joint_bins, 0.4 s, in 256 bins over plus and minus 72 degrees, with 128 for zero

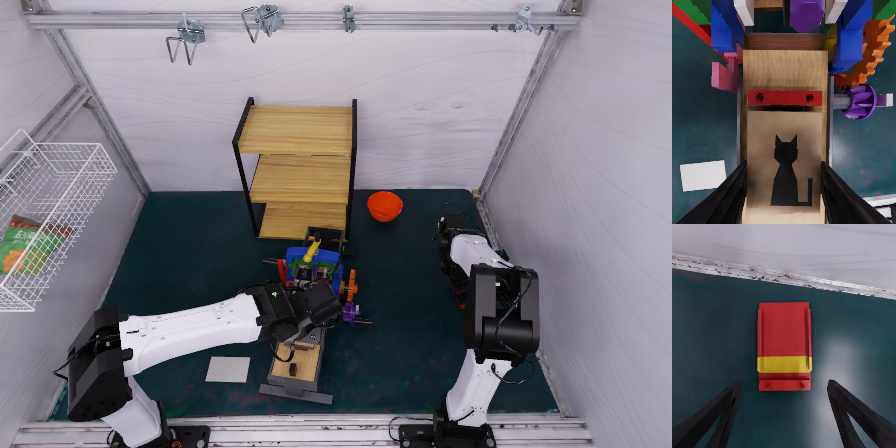R joints -6 105 71 -46 27 72, 354 -420 59, 10 -47 -88, -98 -17 -3, 91. L joints -64 97 77 -54 -20 -52, 214 6 122, 42 -6 -90, -16 -99 -1, 69. Camera -139 -67 873, 66 0 -75, -1 -100 0

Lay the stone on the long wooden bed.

128 128 128 128 128 128 254 127 127 130 125 128 127 238
